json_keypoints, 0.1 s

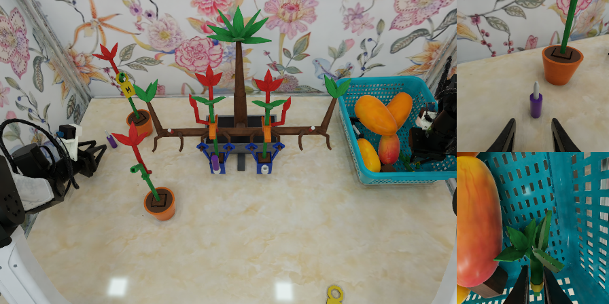R 453 -451 53, 5 -1 -100, -22 -98 0, 11. L 501 441 53, 88 -39 -27, -40 -92 0, 39. Camera -2 -1 710, 59 7 -80, 4 -100 -5
{"right": {"points": [447.0, -449.3, 172.5, 456.5, -435.5, 52.7, 449.7, -465.9, 52.7]}, "left": {"points": [395.1, 487.8, 85.8, 489.1, 414.4, 53.3, 512.8, 468.5, 53.5]}}

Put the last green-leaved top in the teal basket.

{"right": {"points": [444.3, -448.7, 143.2, 446.5, -424.2, 23.3, 436.2, -472.1, 23.3]}, "left": {"points": [393.9, 487.8, 80.4, 487.9, 414.0, 48.5, 511.9, 468.9, 48.5]}}
